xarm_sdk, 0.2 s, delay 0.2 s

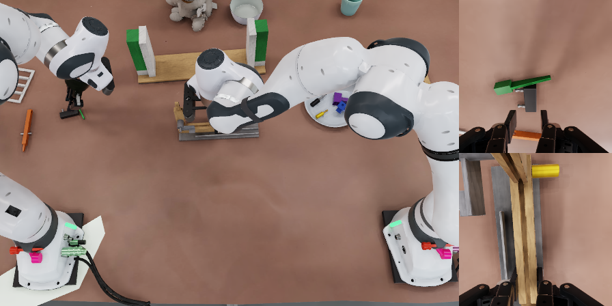R 345 35 20, 0 -1 -100, 100 1 0, 24. L 412 512 63, -13 47 -87, -96 -28 0, 34. Camera -298 -1 1232, 41 1 -91, -1 -100 -1
right.set_servo_cartesian([345.0, 35.3, 20.2, -179.7, 0.3, 90.4])
right.set_gripper_position(224)
left.set_servo_cartesian([411.8, 512.0, 63.0, -179.8, 29.2, -73.9])
left.set_gripper_position(327)

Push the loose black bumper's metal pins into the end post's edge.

right.set_servo_cartesian([344.8, 35.2, 20.2, -179.7, 0.3, 90.3])
right.set_gripper_position(0)
left.set_servo_cartesian([413.3, 509.1, 59.9, -179.8, 30.1, -74.7])
left.set_gripper_position(330)
